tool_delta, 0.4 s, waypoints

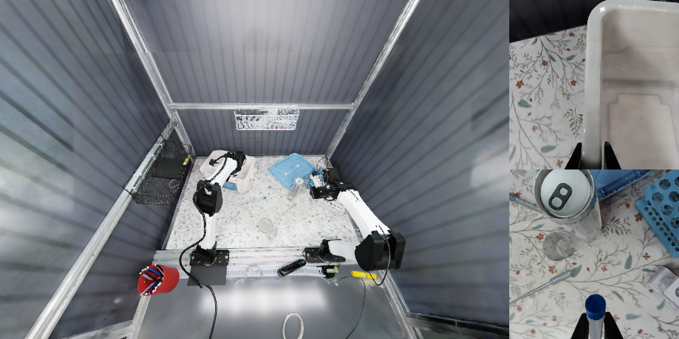R 334 734 419, -16 90 41, 98 9 17, 12. L -225 725 541, -68 71 21, 28 -2 96, 15. Camera 902, 0 77 63, 100 0 0

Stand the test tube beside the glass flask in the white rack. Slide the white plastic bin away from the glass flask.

R513554462501540489494 L503494518506501495485
